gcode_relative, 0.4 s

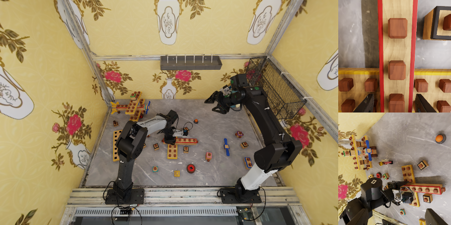R 386 -162 315, 39 58 -71, -22 -69 -69, 63. L 324 43 43, -1 -27 -96, -100 4 0, 48. Camera -141 58 882, 65 1 -76, 0 -100 -2

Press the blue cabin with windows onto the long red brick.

T1 G91 G1 X-24.6 Y-52.3 Z-3.8 A-8.2 B1.4 C-0.8 S63.9
T2 G91 G1 X-0.2 Y4.4 Z16.2 A-0.1 B-0.1 C0.0 S47.9
